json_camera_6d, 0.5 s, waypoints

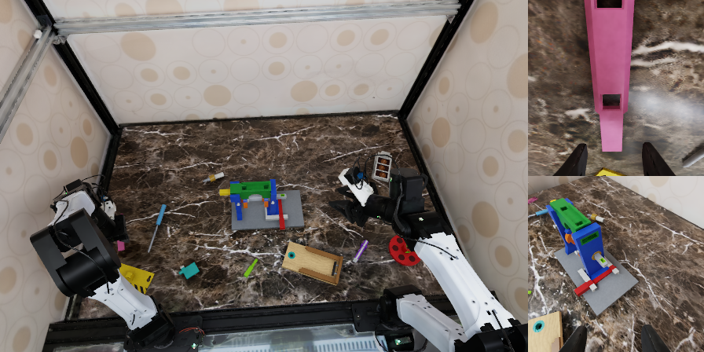R 198 58 828, -69 -15 71, 60 -67 43, 42. L -442 198 940, 2 57 82, 95 -27 16, 45. Camera 927, 0 -54 -84
{"right": {"position": [0.198, 0.058, 0.828], "rotation": [-0.411, -0.723, -0.555, 0.600, -0.673, 0.433], "gripper": 0.042}, "left": {"position": [-0.442, 0.198, 0.940], "rotation": [-0.316, -0.775, 0.547, 0.948, -0.273, 0.161], "gripper": 0.045}}

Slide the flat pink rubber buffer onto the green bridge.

{"right": {"position": [0.198, 0.058, 0.827], "rotation": [-0.413, -0.722, -0.554, 0.599, -0.674, 0.432], "gripper": 0.042}, "left": {"position": [-0.447, 0.198, 0.958], "rotation": [-0.315, -0.799, 0.513, 0.949, -0.265, 0.171], "gripper": 0.047}}
